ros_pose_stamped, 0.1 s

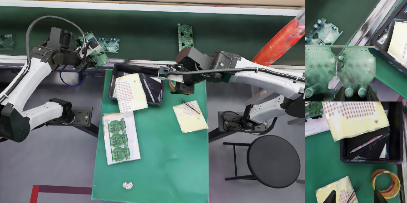R 102 -62 191, 2 51 -86, 100 -6 -1, 47. L 228 290 134, 35 -46 -82, -82 -56 -3, 26. Camera -198 13 962, 29 1 -96, 4 -100 0
right_pose: {position: {x: 0.1017, y: -0.0617, z: 0.1905}, orientation: {x: -0.703, y: -0.661, z: -0.186, w: 0.185}}
right_gripper: {position: 0.0471}
left_pose: {position: {x: 0.2279, y: 0.2898, z: 0.1340}, orientation: {x: 0.841, y: -0.448, z: 0.274, w: 0.129}}
left_gripper: {position: 0.0263}

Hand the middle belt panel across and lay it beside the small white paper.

right_pose: {position: {x: 0.1117, y: -0.0440, z: 0.1967}, orientation: {x: -0.695, y: -0.664, z: -0.193, w: 0.196}}
right_gripper: {position: 0.0473}
left_pose: {position: {x: 0.2149, y: 0.2665, z: 0.1563}, orientation: {x: 0.824, y: -0.470, z: 0.287, w: 0.133}}
left_gripper: {position: 0.0154}
